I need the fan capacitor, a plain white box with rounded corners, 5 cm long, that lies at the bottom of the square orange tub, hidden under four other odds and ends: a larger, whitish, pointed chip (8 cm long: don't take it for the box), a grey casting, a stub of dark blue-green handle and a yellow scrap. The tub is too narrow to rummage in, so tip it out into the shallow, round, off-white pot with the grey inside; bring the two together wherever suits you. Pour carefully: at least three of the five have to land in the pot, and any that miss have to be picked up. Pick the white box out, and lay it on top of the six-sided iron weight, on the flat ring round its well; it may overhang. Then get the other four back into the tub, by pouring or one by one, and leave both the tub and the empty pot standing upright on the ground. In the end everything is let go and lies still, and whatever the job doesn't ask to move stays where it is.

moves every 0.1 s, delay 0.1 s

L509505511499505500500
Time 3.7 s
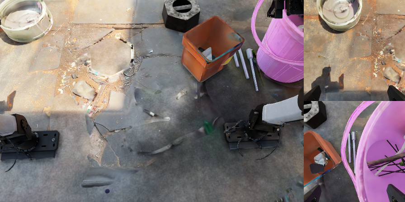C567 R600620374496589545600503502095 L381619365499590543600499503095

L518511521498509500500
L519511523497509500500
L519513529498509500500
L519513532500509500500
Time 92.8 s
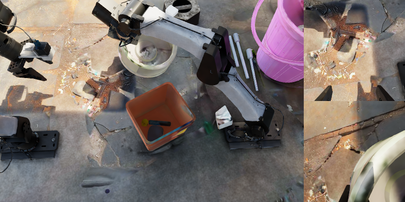C567 R476659390486581557594529482013 L416652343548587494487500401063

R552538501498499465490
R552539500497499465490
R552536499497499465490
R551533498497499466490
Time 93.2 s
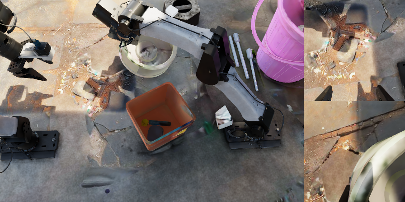C567 R477661391488581557595527482013 L416652343548587494487500401063

R551530498498499467490
R551527498498499467490
R551526497498499467490
R550524497498499469490
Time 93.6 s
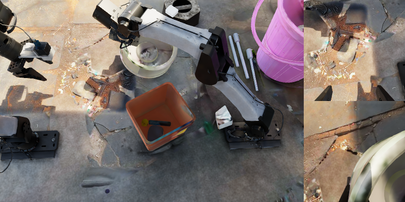C567 R478664391491582557596523482013 L416652343548587494487500401063

R546522495497500471490
R540515493497500476490
R531506493498500481490
R524499492498500486490
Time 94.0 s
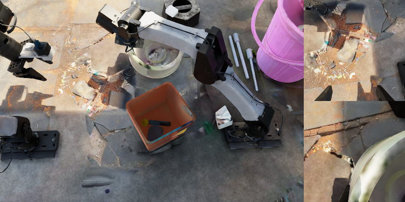C567 R485669393504582557598507483013 L416652343548587494487500401063

R520498492498501489490
R515498492498501492490
R511498493498500494490
R508499495498500497490
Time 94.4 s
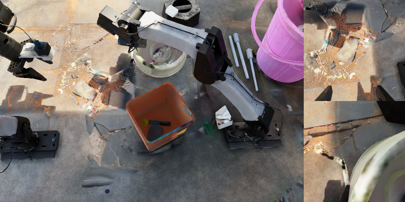C567 R488669392509582557599501483013 L416652343548587494487500401063

R505499496
R503499497
R502498497
R501498498
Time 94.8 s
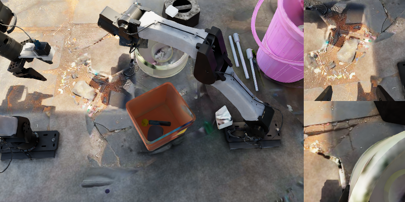C567 R489669391511582556599499483013 L416652343548587494487500401063

R501498498
R501498498
R500498499
R499496499
